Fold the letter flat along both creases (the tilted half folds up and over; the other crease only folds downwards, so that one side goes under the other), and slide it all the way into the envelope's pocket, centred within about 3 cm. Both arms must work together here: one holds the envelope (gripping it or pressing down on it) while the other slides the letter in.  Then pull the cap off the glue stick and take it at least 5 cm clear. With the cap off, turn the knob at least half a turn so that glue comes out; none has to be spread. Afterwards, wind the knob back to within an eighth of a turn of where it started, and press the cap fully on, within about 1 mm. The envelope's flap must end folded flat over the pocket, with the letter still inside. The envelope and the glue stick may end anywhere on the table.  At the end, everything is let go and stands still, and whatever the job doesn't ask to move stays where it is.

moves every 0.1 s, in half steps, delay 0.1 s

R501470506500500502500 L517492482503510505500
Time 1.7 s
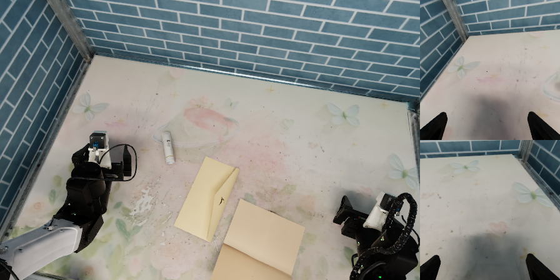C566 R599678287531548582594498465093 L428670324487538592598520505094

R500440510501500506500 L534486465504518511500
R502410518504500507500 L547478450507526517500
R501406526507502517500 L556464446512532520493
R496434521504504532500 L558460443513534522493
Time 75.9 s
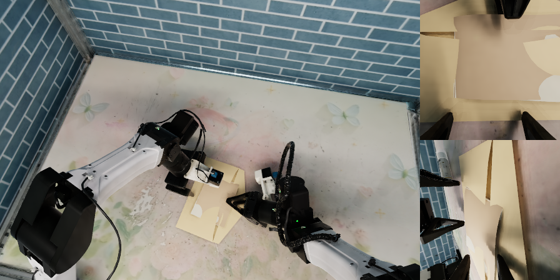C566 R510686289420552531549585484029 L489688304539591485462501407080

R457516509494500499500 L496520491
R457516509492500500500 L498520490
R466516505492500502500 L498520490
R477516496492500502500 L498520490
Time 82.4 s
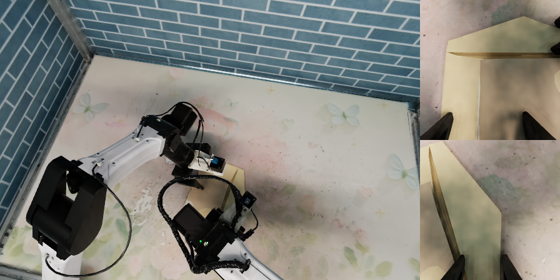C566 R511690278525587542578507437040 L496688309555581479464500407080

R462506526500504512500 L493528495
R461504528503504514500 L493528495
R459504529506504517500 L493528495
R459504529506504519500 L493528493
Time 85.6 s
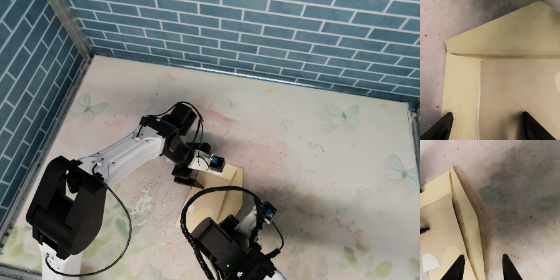C566 R515679274509583555574531440040 L496688309555581480465501406080

R487486507508502519500 L491528496497500507500
R484486509506502517500 L491528496497500507500
R485488507505500515500 L491528496497500507500
R487490507505500513500 L491528496497500507500
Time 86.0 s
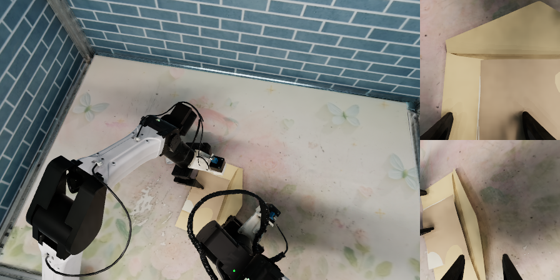C566 R515678274506582557572536441040 L496688309555581480465501406080

R489490504503500514500 L491528496497500507500
R491490504502500512500 L491528496497500507500
R490490502502500512500 L491528496497500507500
R491490504502502512500 L491528496497500507500
R493490504502502512500 L491528496497500507500
R493490504502502512500 L491528496497500507500
R490490502502500512500 L491528496497500507500
R490490502502500512500 L491528496497500507500
R491490504502502512500 L491528496497500507500
R493490504502502512500 L491528496497500507500
R493490504502502512500 L491528496497500507500
R491490504502502512500 L491528496497500507500
R493490504502502512500 L491528496497500507500
R490490502502502512500 L491528496497500507500
R491490504502500512500 L491528496497500507500
R493490504502502512500 L491528496497500507500
R491490504502500512500 L491528496497500507500
R491490504502502512500 L491528496497500507500
R490490502502500512500 L491528496497500507500
R491490504502500512500 L491528496497500507500
R491490504502502512500 L491528496497500507500
R492508502508500519500 L491528496497500507500
R492528502516500527500 L491528496497500507500
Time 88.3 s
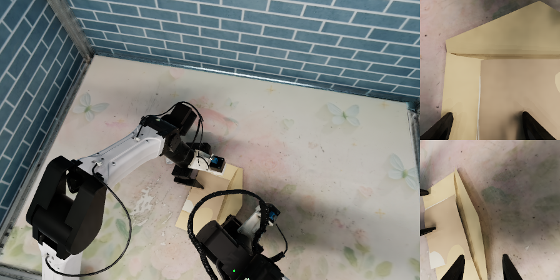C566 R515678274505581558572537441040 L496688309555581480465501406080

R492536502513500526500 L491528496497500507500
R482524512513500524500 L491528496497500507500
R468506525513500524500 L491528496497500507500
R472514522510500518500 L491528496497500507500
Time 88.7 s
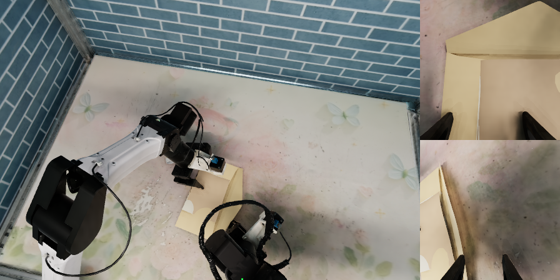C566 R517685273502580560570542442040 L496688309555581480465501406080

R477524517505500513500 L491528496497500507500
R478522515502500510500 L491528496497500507500
R471506520502500512500 L491528496497500507500
R464496526502500512500 L491528496497500507500
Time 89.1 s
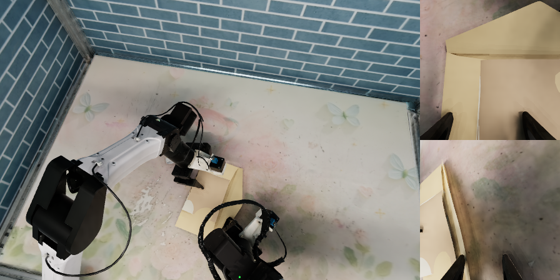C566 R515687275500578562569545443040 L496688309555581480465501406080

R462490526500500510500 L491528496497500507500
R462486526500500510500 L491528496497500507500
R471476518500500510500 L491528496497500507500
R476470513500500508500 L491528496497500507500
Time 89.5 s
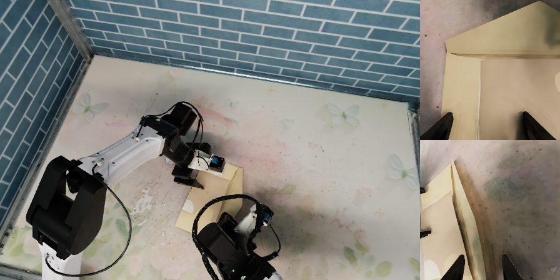C566 R511686278499578563569546444040 L496688309555581480465501406080

R478470511498500509500 L491528496497500507500
R478466513500500508500 L491528496497500507500
R475468515500500510500 L491528496497500507500
R473472518500500510500 L491528496497500507500
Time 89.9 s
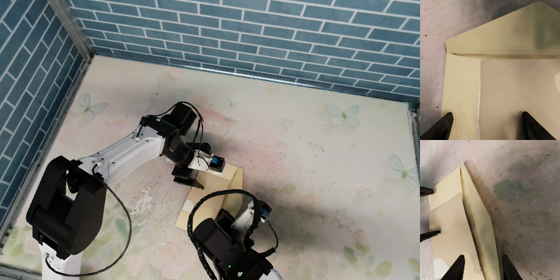C566 R510683279500578563569545444040 L496688309555581480465501406080

R473476518500500510500 L491528496497500507500
R471484518500500510500 L491528496497500507500
R473494516500500508500 L491528496497500507500
R473498516498500509500 L491528496497500507500
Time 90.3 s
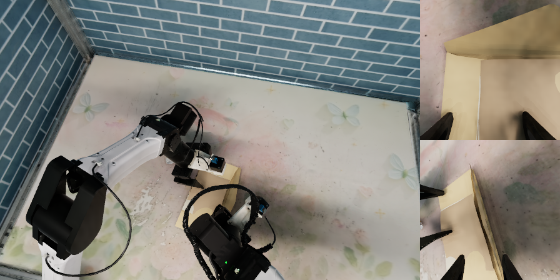C566 R508680281499578563569546444040 L496688309555581480465501406080

R473496518500502508500 L491528496497500507500
R475492515500502510500 L491528496497500507500
R480492512500502510500 L491528496497500507500
R483494507500500510500 L491528496497500507500
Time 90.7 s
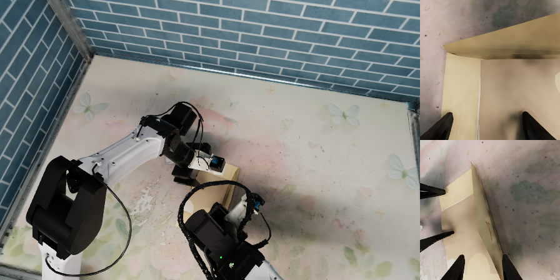C566 R506681283500578562569545444040 L496688309555581480465501406080

R485494507500500510500 L491528496497500507500
R485494507500500510500 L491528496497500507500
R483494507500500510500 L491528496497500507500
R483494507500500510500 L491528496497500507500
R483494506500500510500 L491528496497500507500
R483494507500502510500 L491528496497500507500
R483494507500500510500 L491528496497500507500
R483494507500500510500 L491528496497500507500
R483492507500500510500 L491528496497500507500
R483494507500502510500 L491528496497500507500
R483492507502502510500 L491528496497500507500
R483492507502502510500 L491528496497500507500
R483492507502500510500 L491528496497500507500
R483492507502500510500 L491528496497500507500
R483492507502500510500 L491528496497500507500
R483492507502502512500 L491528496497500507500
R483492507502502512500 L491528496497500507500
R483492507502500510500 L491528496497500507500
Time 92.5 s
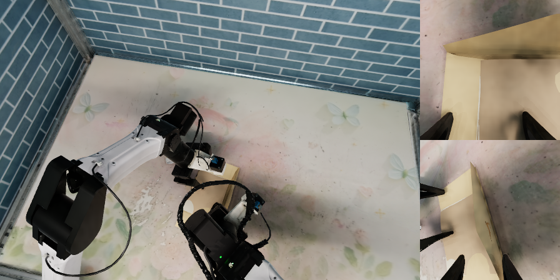C566 R506681283500578562569545443040 L496688309555581480465501406080

R483492507502500510500 L491528496497500507500
R483492507502500510500 L491528496497500507500
R483492507502500510500 L491528496497500507500
R483492507502500510500 L491528496497500507500
R483492507502500510500 L485498497497500507500
R483492507502500510500 L478470500497500507500
R483492507502500510500 L480468500497500507500
R472494514502500510500 L475450505497488507500
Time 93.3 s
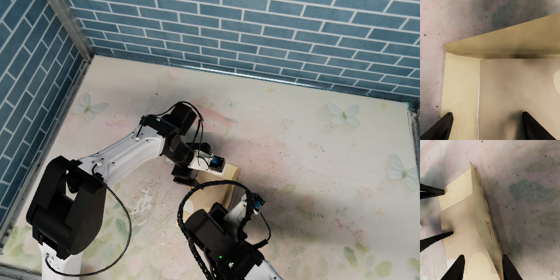C566 R506681283499578562568546443040 L495688308553582478465498407080

R461496520502500508500 L472434514499474504500
R458506523 L469430520499458504500
R461514518 L469426520499448504500
R471522510 L474436522501444504500
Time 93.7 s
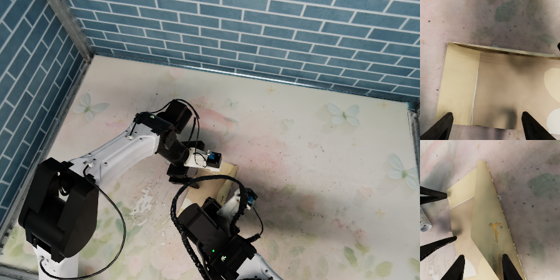C566 R500681287497578563567548443040 L491684309552584482478493403080

R481524506 L478446525501442504500
R486524503 L479456529501440504500
R488524502 L480458533501438504500
R488524502 L478456535503438504500
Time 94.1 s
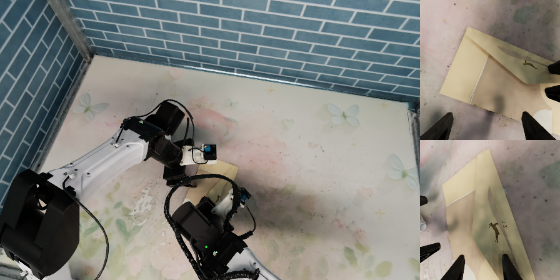C566 R498685288497578562567548443040 L487682309550586492505488401080

R490526502 L479454537505438503500
R494534499 L479452537505438503500
R497542496 L479452537507436503500
R502540491495500495500 L478454535507436503500
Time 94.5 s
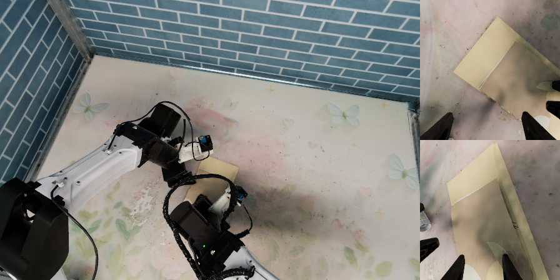C566 R495685290494576565565552445040 L484681311546589502530487405080

R507540486492500491500 L480456533507438503500
R513540483490500490500 L480454535507438503495
R514538481490500490500 L480454533507438503495
R520512476490500490500 L482454530507438505500
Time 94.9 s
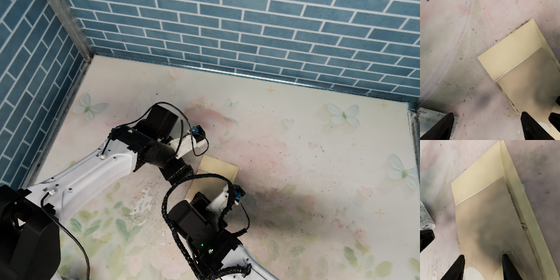C566 R494686291494575566564554445040 L480681314538592513559487421075

R527484470490500490500 L481454528507438505500
R530458467490498490500 L481454528507438505500
R534434465492498491500 L479452529507438503500
R539414472498492498500 L479448527507440503500
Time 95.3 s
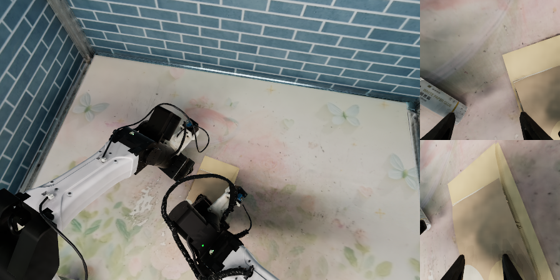C566 R497683288496577563566549443040 L477681316527594520580490440075

R545404479500486502500 L479444529509440502500
R542430483500486500500 L487442527511454502500
R558452486498478500506 L489444527511456502500
R570470484498468500506 L487448525509456502500
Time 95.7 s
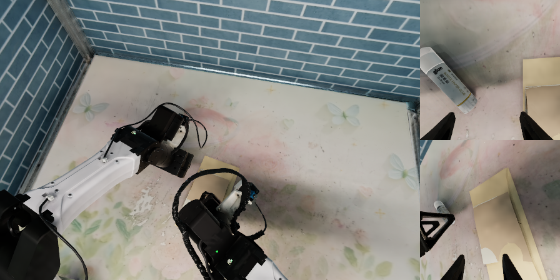C566 R500668287489575565566555448043 L474680317518595524592493461075

R568476484498468502500 L486452523509460502500
R560454492506462509500 L484458522507458503500
R548444496511454514500 L482464520505454505500
R537456493509458513500 L486468519505460505500
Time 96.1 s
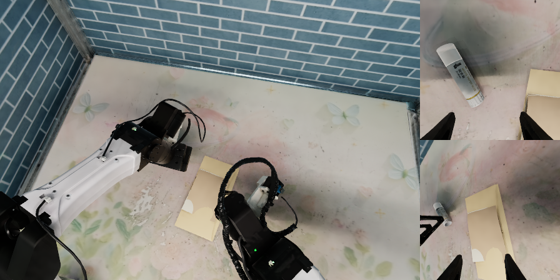C566 R512664287481576563570555454046 L473677319512596527597494476075

R542454494509456513506 L485474517503458505500
R533456491509456513506 L482478514501460506500
R534462485509456513500 L480476514501460506500
R521472484508466509500 L484476513505470505500
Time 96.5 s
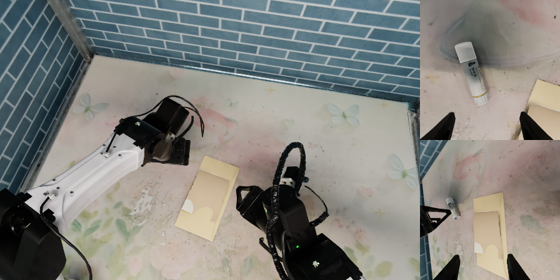C566 R521657288467572561571562467051 L471676320505596526600497495075

R512480479505466505500 L486476513505474505495
R510486478503470505500 L488476511505478505495
R514486479503472505500 L490476512505478505500
R517480482505476505500 L490476512505480505500
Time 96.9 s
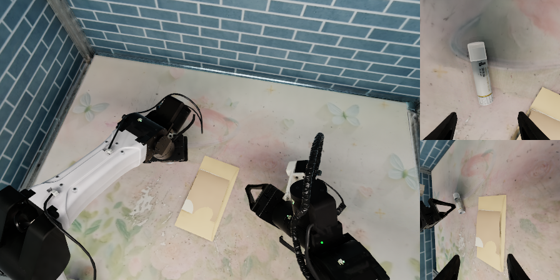C566 R526654288457569558572565476051 L469675321499597525600499508071

R509480482505478505500 L492476512505484505500
R507482482505480505500 L492478510505486503500
R507480486505482505500 L492478510505486503500
R508476488505482505500 L492478510505486503500
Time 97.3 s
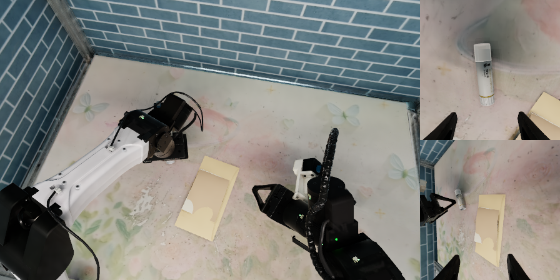C566 R528653288453568556572566480051 L469675321497597525599500513071

R506474489507484505500 L492478512507488505500
R500472492507486505500 L492478512507490505500
R495472493509488504500 L494478509507492503500
R493472495509490504500 L496478509507496503500
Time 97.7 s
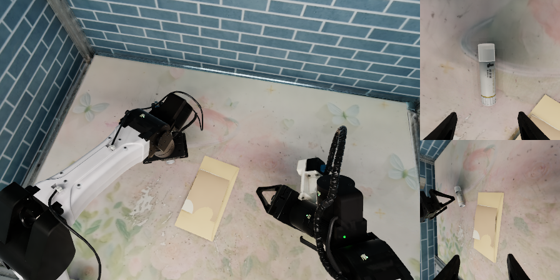C566 R530653287450568553572567483051 L468675321495597524598501517071

R495474495509492504500 L496478511507496503500
R495474497509492502500 L496478511507496503500
R497474496509494502500 L496478511507496503500
R497474496509494502500 L496478511507498503500
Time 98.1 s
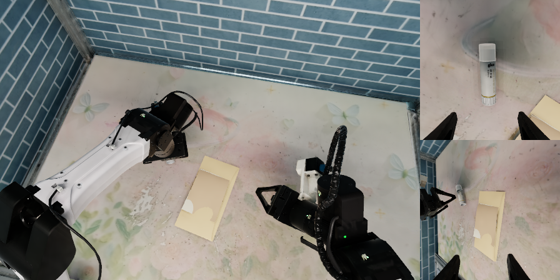C566 R530653287449568552572567484051 L468675321495597524598501518071

R497474496507494503500 L496478511507498503500
R497474496507494503500 L498478511507498503500
R497474496509494502500 L498478511509498502500
R497476496509494504500 L498478511509498502500
R497476496509494504500 L496478511509498502500
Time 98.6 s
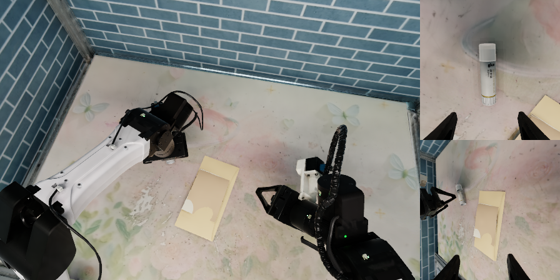C566 R530653287449568552573567484051 L468675321495597524598501518071

R497476496509494504500 L496478511507498503500
R495478497509494502500 L498478511507498503500
R495478497509494502500 L498478511507498503500
R495478497509494502500 L498478511509498502500
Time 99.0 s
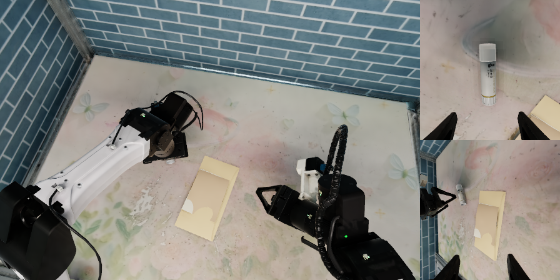C566 R530653287448568552572567484051 L468675321494597524598501518071

R497478496509496502500 L496480509509498502500
R497478496509496502500 L496480509507498503500
R498478498509496502500 L498480509507498503500
R498478498507496503500 L498480509507498503500
R498478498507496503500 L498480509507498503500
R495478497509496502500 L498480509507498503500
R495478497509496502500 L498480509507498503500
R497478496507496503500 L498480509506498501500
R500478498507496503500 L497484507
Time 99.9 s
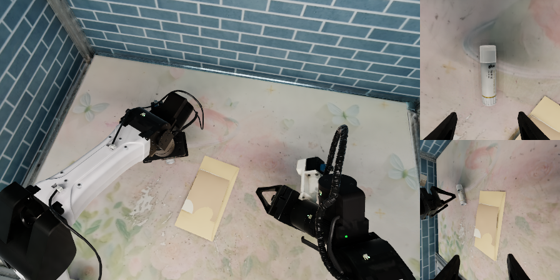C566 R530652287448568552572567484051 L468674322493597525598502519071

R498478498507496503500 L497488505
R495478497507496503500 L498490502
R495478497509496502500 L498490502
R498478498507496503500 L495512517504498499491
R498478498507496503500 L492532532504496499491
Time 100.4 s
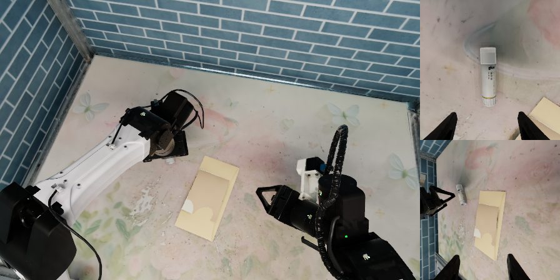C566 R530652286448568552572567484051 L468674322493596525598502519067

R498478498509496502500 L494532532504496499495
R495478497509496502500 L493544534502498500494
R498478498509496502500 L491538535504498499494
R498478498509496502500 L491534536
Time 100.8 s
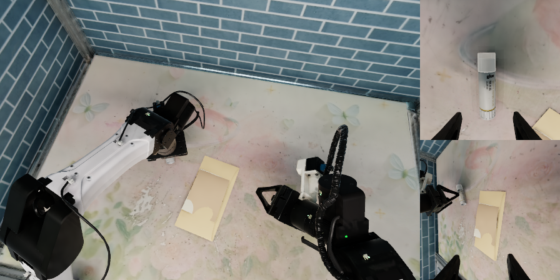C566 R530652286448568552572567484051 L468680325492597525598502520057

R498478498507496503500 L492532532
R498478498507496503500 L493530526
R498478498509496502500 L492526522
R498478498509496502500 L493518516
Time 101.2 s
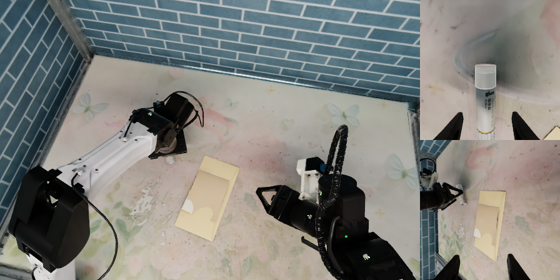C566 R530652286448568552572567484051 L468684328493596526598502522057

R497478496507496503500 L490520512
R498478498507496503500 L489522508
R498478498509496502500 L487528509
R495478497509494502500 L487530507
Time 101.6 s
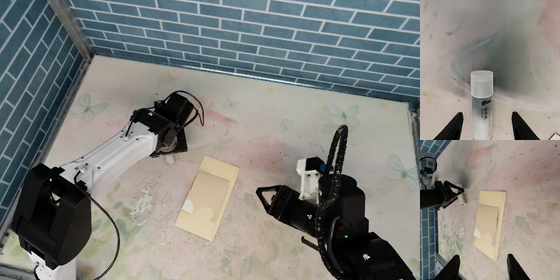C566 R530652286448568552572567484051 L468686330493596527598501521057

R495478497507496503500 L487528505
R495478497507496503500 L488522502
R498478498509496502500 L490516502
R498478498509496502500 L490514502
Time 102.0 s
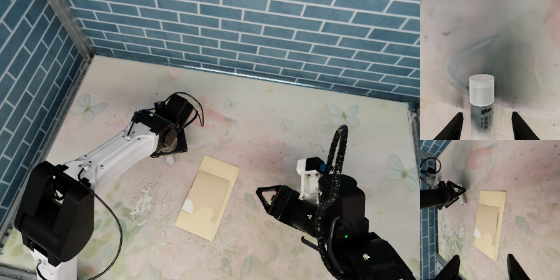C566 R530652286448568552572567484051 L468688331493596527598501522057

R498478498507496503500 L488514500
R498478498507496503500 L488514500
R498478498507496503500 L488512500
R495478497509496502500 L488512500
R495478497509494502500 L488512500
R495480497507496503500 L488512500
R498484498507496503500 L487512498
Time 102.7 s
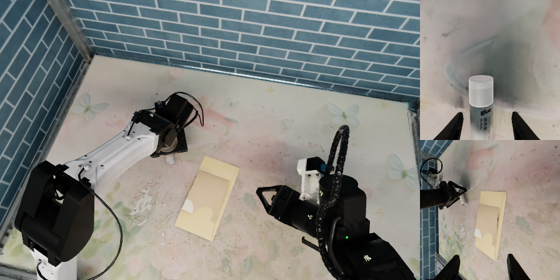C566 R530652286448567553572567485051 L468688331493596528598501521057

R498484498507496503500 L487514498
R498484498507496503500 L489512498
R496484499507496503500 L494508499
R496484499507496503500 L494508499
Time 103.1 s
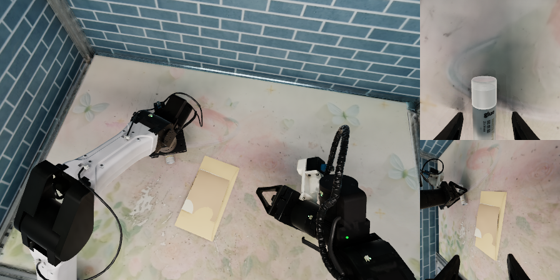C566 R530652286448567553572567485051 L467689331493596527598501521057

R498484498507496503500 L494508499
R498484498507496503500 L494508499
R498484498507496503500 L494508499
R498484498507496503500 L494508499
R498484498507496503500 L496506499
R498488498504496501500 L498504500
R498492500 L500504500
hold
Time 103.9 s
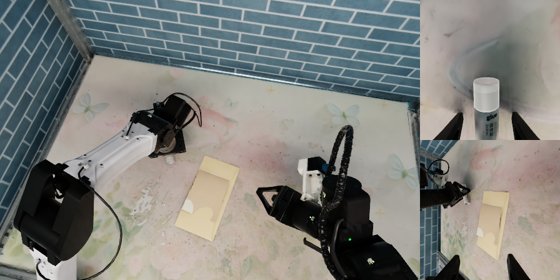C566 R530650286447566553572568487051 L466689331493596527598501521057

hold
hold
L500500500500498500460
L500500498498498500460
